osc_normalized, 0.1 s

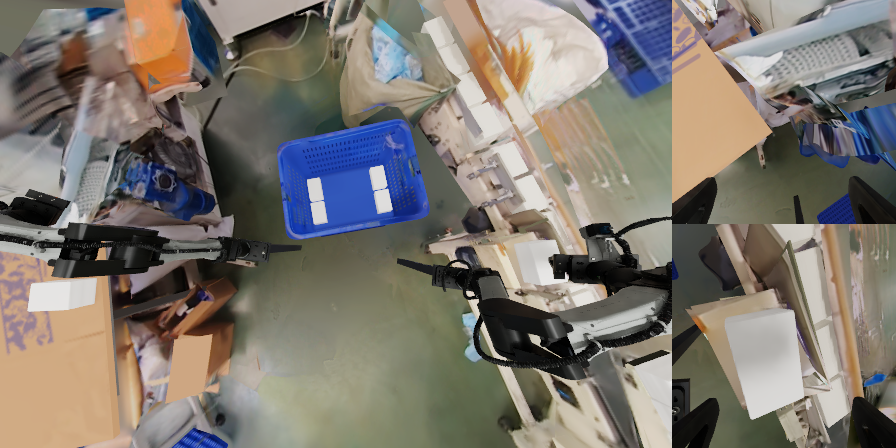R 109 -626 1056, 27 -33 -90, 13 -92 38, 94. L 39 841 1161, 15 60 -78, 96 -28 -3, 94. Camera 67 8 1631, 11 8 -99, 13 -99 -6

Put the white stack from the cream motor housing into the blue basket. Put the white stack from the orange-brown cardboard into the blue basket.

[-0.013, -0.012, -0.053, 0.041, 0.030, 0.008, -1.00, -0.176, 0.033, -0.001, 0.018, 0.002, 0.098, -1.00]
